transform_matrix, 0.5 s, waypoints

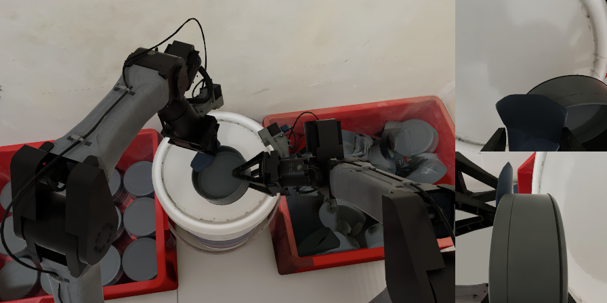R 310 -34 87, 6 94 -33, 2 -33 -94, 43. L 371 42 101, -10 -33 -94, -42 -84 35, 45. Camera 60 -4 718, 44 0 -90, -1 -100 0
right matrix: 0.998 0.019 0.064 0.310 -0.054 -0.329 0.943 -0.034 0.039 -0.944 -0.328 0.087; gripper: 0.043
left matrix: 0.900 -0.422 -0.105 0.371 -0.432 -0.838 -0.335 0.042 0.054 0.346 -0.937 0.101; gripper: 0.045

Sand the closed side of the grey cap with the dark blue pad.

right matrix: 0.996 0.062 0.058 0.308 -0.035 -0.326 0.945 -0.032 0.078 -0.943 -0.323 0.087; gripper: 0.000
left matrix: 0.729 -0.680 -0.083 0.379 -0.677 -0.696 -0.241 0.023 0.106 0.232 -0.967 0.109; gripper: 0.004
